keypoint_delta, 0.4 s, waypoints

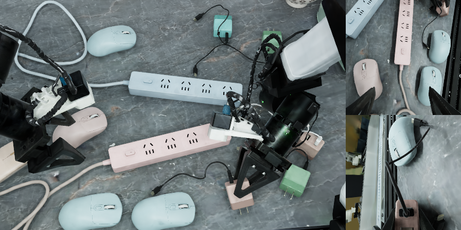R 116 692 252, -58 49 -66, -1 80 60, 25. L -168 605 303, 59 80 9, 32 -14 -94, 80. Camera 724, 0 87 50, 100 0 0

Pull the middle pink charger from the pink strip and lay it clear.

R523474526496494497500515514 L475455503512490503530469519
